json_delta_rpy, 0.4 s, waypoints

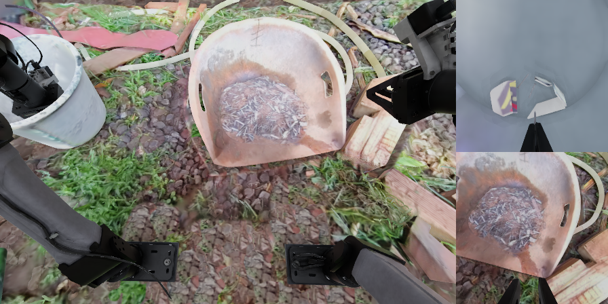R 298 -259 275, 60 28 -75, 41 -91 -1, 19. L 352 473 82, -6 0 -100, 31 -95 -2, 1. Camera 53 0 590, 37 2 -93, 2 -100 -2

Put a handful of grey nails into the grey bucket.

{"right": {"position": {"x": 0.6, "y": 0.5, "z": -0.1}, "rotation": {"roll": 0.1, "pitch": -0.2, "yaw": 0.2}}, "left": {"position": {"x": 7.2, "y": 6.2, "z": -11.1}, "rotation": {"roll": -0.3, "pitch": -2.5, "yaw": -0.6}, "grip": 0.00}}
